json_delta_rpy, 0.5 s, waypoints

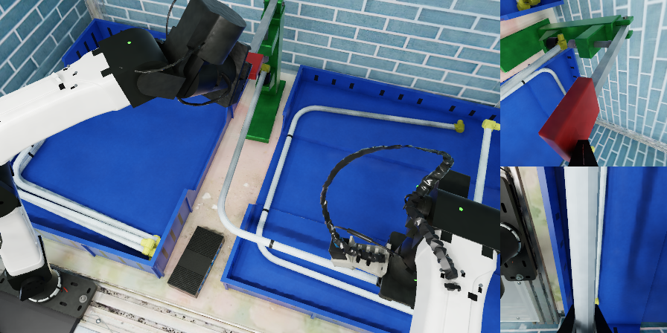R 152 -324 169, -3 -1 -100, 100 -6 -3, 13. L 407 0 327, 79 -20 -57, 54 -20 82, 0. Camera -63 -160 800, 50 17 -85, 29 -96 -1

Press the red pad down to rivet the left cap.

{"right": {"position": {"x": 1.5, "y": -0.8, "z": 0.7}, "rotation": {"roll": 0.0, "pitch": -0.3, "yaw": 0.1}, "grip": 0.00}, "left": {"position": {"x": -0.4, "y": 4.4, "z": -56.5}, "rotation": {"roll": 3.3, "pitch": 8.6, "yaw": 0.5}}}
